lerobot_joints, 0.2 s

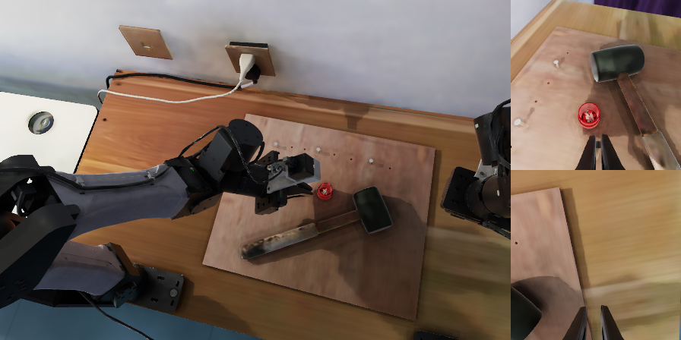R joints 17 79 56 -58 6 28, 247 -244 95, 17 -4 -98, -18 -98 1, 15. L joints -38 91 33 17 34 22, 229 15 61, 14 -82 -56, -98 -20 6, 6. Camera 50 -1 709, 29 17 -94, 22 -97 -11
{"right_j1.pos": 17.3, "right_j2.pos": 78.7, "right_j3.pos": 56.0, "right_j4.pos": -57.8, "right_j5.pos": 5.5, "right_j6.pos": 27.7, "right_grip.pos": 16, "left_j1.pos": -38.2, "left_j2.pos": 90.5, "left_j3.pos": 32.8, "left_j4.pos": 16.7, "left_j5.pos": 34.1, "left_j6.pos": 22.2, "left_grip.pos": 7}

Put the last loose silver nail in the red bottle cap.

{"right_j1.pos": 17.3, "right_j2.pos": 78.7, "right_j3.pos": 56.0, "right_j4.pos": -57.8, "right_j5.pos": 5.5, "right_j6.pos": 27.7, "right_grip.pos": 15, "left_j1.pos": -36.6, "left_j2.pos": 91.3, "left_j3.pos": 30.4, "left_j4.pos": 30.0, "left_j5.pos": 39.3, "left_j6.pos": 21.6, "left_grip.pos": 0}
